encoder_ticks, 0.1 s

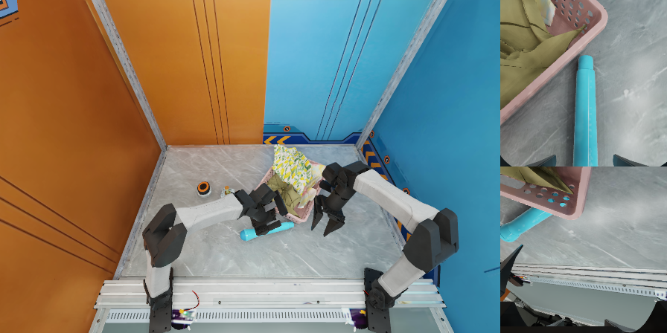R joints -49 99 85 -83 -30 39, 182 -176 182, -31 42 -85, -32 -89 -32, 47. L joints 25 112 86 -37 11 19, 247 20 74, 11 -47 -88, -97 -26 1, 66. Camera -107 62 879, 64 1 -77, 0 -100 -1
1495,3171,3018,1099,1701,2489,47,2331,3326,3028,1625,2169,2263,66

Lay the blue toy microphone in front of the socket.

1495,3171,3018,1099,1701,2489,47,2327,3355,2997,1683,2170,2264,66
